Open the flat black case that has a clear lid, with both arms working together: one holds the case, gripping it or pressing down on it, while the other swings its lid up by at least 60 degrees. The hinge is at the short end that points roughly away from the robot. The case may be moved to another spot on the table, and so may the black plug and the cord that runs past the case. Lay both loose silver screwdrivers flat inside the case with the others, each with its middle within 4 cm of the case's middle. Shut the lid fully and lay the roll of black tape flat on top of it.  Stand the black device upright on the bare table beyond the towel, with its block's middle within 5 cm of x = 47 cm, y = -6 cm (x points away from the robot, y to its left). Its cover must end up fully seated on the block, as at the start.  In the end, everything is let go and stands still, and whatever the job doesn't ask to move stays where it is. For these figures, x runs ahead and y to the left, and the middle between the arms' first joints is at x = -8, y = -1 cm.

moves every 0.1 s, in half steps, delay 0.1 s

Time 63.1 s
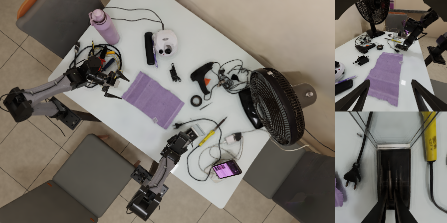C586 R525829234529594519558498419016 L455784300586536463461498408091

R491386582507504486505
R505388618508498487505
R517404632505496492500
R547440631
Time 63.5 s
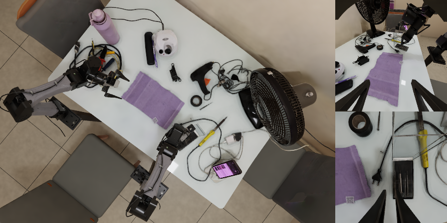C586 R524814248534591523558499419021 L455784300586536463461498408091

R568464627494498502500
R590482613492502503500
R603490603493504504500
R608502589497504502500
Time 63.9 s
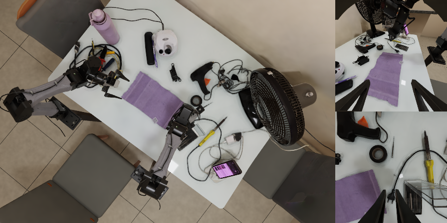C586 R534808267534591522558498418021 L455784300586536463461498408091

R605510584500502500500
R584524570504500499505
R571534558508498497505
R543542534503496501500
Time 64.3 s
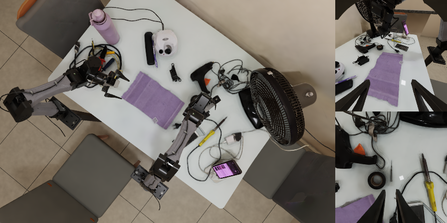C586 R554811280536591519551498414025 L455784300586536463461498408091

R534538526503496501500
R520520527504494499500
R512504530508494497500
R509496532508492497500
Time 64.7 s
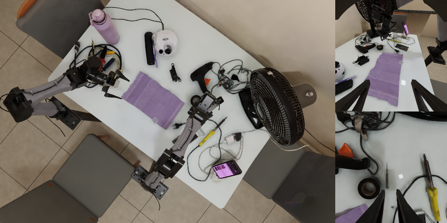C586 R558818279535592516549496413026 L455784300586536463461498408091

R506496532508492497500
R505496530508492497500
R505496530508492497500
R506496527505494497500
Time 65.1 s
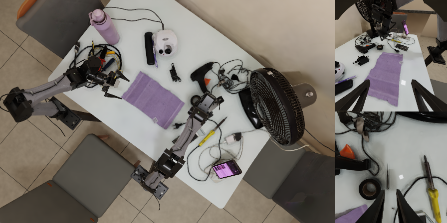C586 R559818280535592517550497414026 L455784300586536463461498408091

R504498521503496498500
R503498512
hold
hold
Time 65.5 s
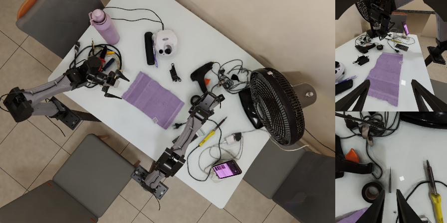C586 R560817282536591520551498414026 L455784300586536463461498408091

hold
R502510506502500499495
R504520509503502498495
R503538512505502497492
R502556511505504497495
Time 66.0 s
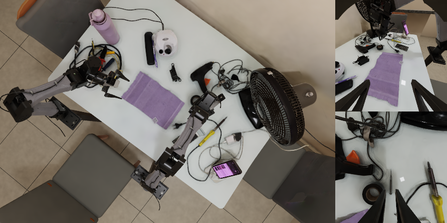C586 R561818284537590522552499414021 L455784300586536463461498408091

R494570502
R488578493497502502500
R487566492495502503500
R488552493
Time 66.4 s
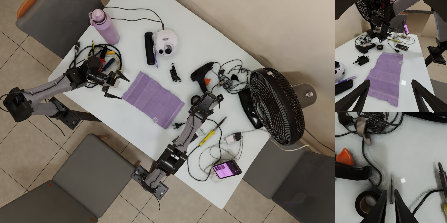C586 R561826284537590522552500414017 L455784300586536463461498408091

R487540492497502502500
R485536488495502503500
R485530488495502503500
R485526488495502503500
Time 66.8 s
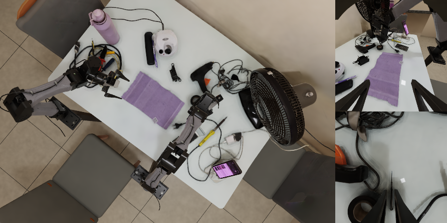C586 R561830284537590522551500414017 L455784300586536463461498408091

R484522487495502503500
R484522487495502503500
R484522487493502504495
R486516490495502503495
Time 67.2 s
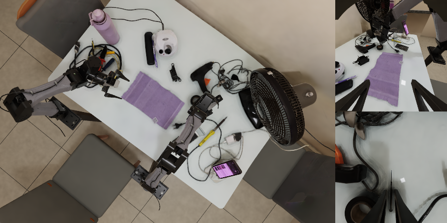C586 R561831284537590521551499414016 L455784300586536463461498408091

R490508495497502502494
R493508493497502502495
R495508492497502502495
R496508491496502501495
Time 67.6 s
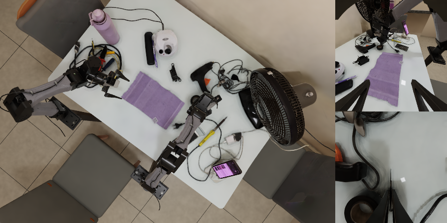C586 R560832284537590522551500414007 L455784300586536463461498408091

R496508491496502501495
R497508488496500501495
R498508489
R498508489497500502506
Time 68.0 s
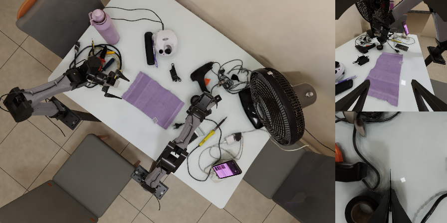C586 R560832284537590521551500414005 L455784300586536463461498408091

R493500485495500503500
R491492482493500504500
R487478477492500505500
R485464477490500507500
R488448482493500504500
R495434492498500501500
R499434498
R502434506505500497500
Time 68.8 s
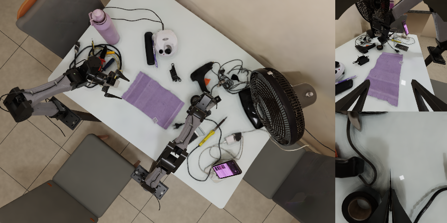C586 R558832282535592517551497414006 L455784300586536463461498408091

R504436509508500495500
R505436511510500493500
R506436513510500493500
R506436513510498493500
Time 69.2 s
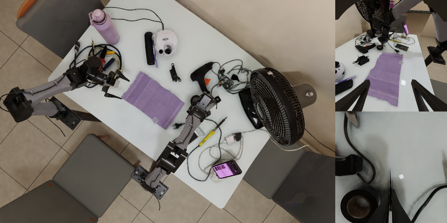C586 R557832281534593515550496414006 L455784300586536463461498408091

R510438515510498493500
R512446518512500492500
R511464517508500495500
R505488508
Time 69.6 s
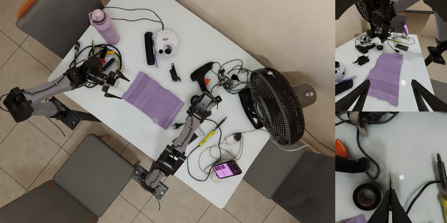C586 R558825282536592518550498414006 L455784300586536463461498408091

R502504503
R500510500
R500510500
R500510500
R500510500
R500510500
R500508500
R500508500
R498508501
R498508501
R490494495495498503500
R479482490490498507500
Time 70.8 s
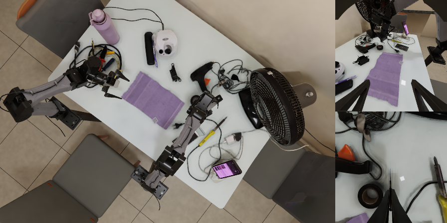C586 R558823282536591520550498414006 L455784300586536463461498408091

R470454494492496505500
R463434498492494505500
R451428491502494499500
R442422485512496492500
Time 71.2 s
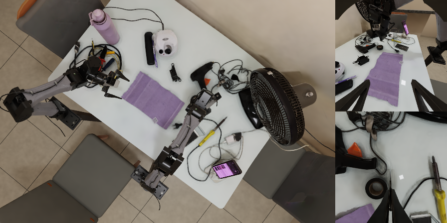C586 R555818284534592518553497415006 L455784300586536463461498408091

R415438443512496492500
R398448421511498491500
R388462401511498491500
R387474397509498492500
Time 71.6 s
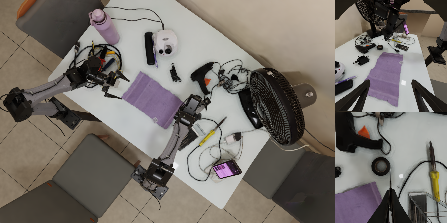C586 R539811274534592520557497418006 L455784300586536463461498408091

R410494394512494492500
R432506396515490490500
R477530395515490490500
R507544400513486491500
